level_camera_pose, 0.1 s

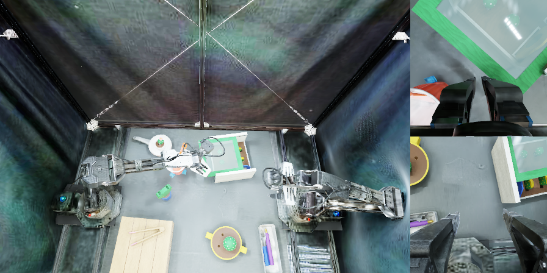R 266 962 246, -51 85 11, 5 -10 99, 53. L -11 1119 381, 21 95 23, 77 -1 -64, 7. Camera 1220, 2 90 43, 100 -2 0
R567741312449585511505490599053 L497780345521595523577499436007

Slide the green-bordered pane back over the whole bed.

R567741312449585511505490599054 L502780348519595524578500437008
